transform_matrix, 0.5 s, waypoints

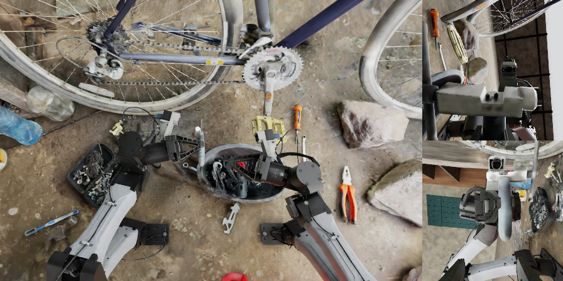R 196 -45 270, 29 96 1, 11 -3 -99, 48. L 249 46 254, 20 -98 -5, -12 -7 99, 18. Camera 50 19 910, 31 -1 -95, -1 -100 1
right matrix: 0.951 0.114 0.287 0.196 -0.285 -0.026 0.958 -0.045 0.117 -0.993 0.008 0.270; gripper: 0.048
left matrix: 0.971 -0.124 0.203 0.249 0.194 -0.074 -0.978 0.046 0.137 0.989 -0.048 0.254; gripper: 0.018

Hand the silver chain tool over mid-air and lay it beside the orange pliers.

right matrix: 0.956 -0.006 0.293 0.201 -0.293 0.005 0.956 -0.013 -0.007 -1.000 0.004 0.256; gripper: 0.049
left matrix: 0.988 0.036 0.151 0.233 0.152 -0.006 -0.988 0.036 -0.034 0.999 -0.012 0.247; gripper: 0.000
